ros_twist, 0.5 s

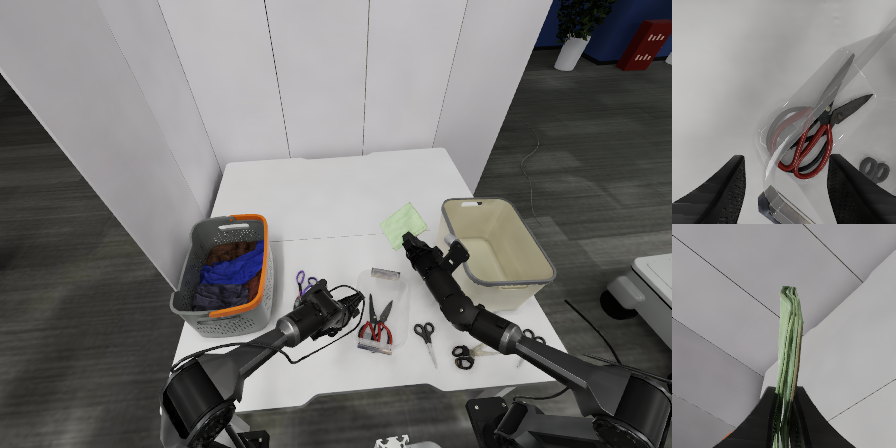R 376 -132 367, 97 22 -9, 6 -60 -80, 7. L 272 46 179, 34 -21 -92, 46 -81 36, 47. Camera -94 70 936, 69 -3 -73, -7 -100 -3

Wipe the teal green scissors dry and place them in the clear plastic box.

right_twist: {linear: {x: 0.000, y: 0.000, z: 0.000}, angular: {x: 0.00, y: 0.00, z: 0.00}}
right_gripper: {position: 0.000}
left_twist: {linear: {x: -0.020, y: 0.106, z: -0.028}, angular: {x: 0.03, y: 0.16, z: 0.28}}
left_gripper: {position: 0.048}
